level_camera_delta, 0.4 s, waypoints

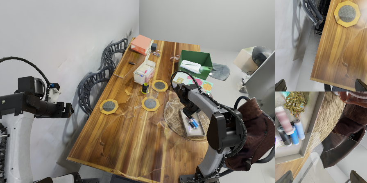R 365 681 404, 64 77 1, 72 -60 36, 80. L -355 522 317, -1 90 44, 100 0 3, 93. Camera 825, 0 76 64, 100 0 0

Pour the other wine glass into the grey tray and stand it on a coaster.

R471495560527499520459 L500500500500500500501
